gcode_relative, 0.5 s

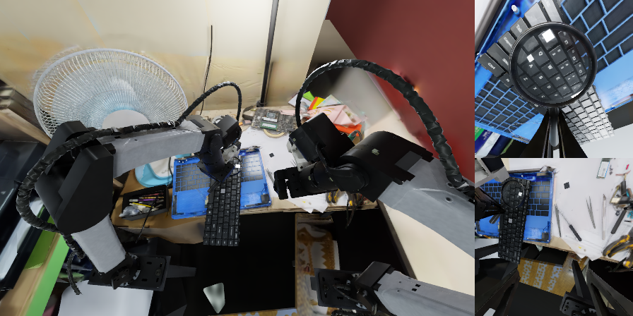R 219 -128 163, 25 21 -95, 27 -95 -14, 93. L 284 85 39, -1 -5 -100, -53 -85 5, 13. Camera 17 -15 623, 51 7 -86, 7 -100 -4

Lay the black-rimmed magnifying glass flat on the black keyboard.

T1 G91 G1 X0.0 Y0.0 Z0.0 A0.0 B0.0 C0.0 S93.0
T2 G91 G1 X-28.0 Y-1.6 Z-4.7 A-0.5 B-0.2 C5.8 S0.0
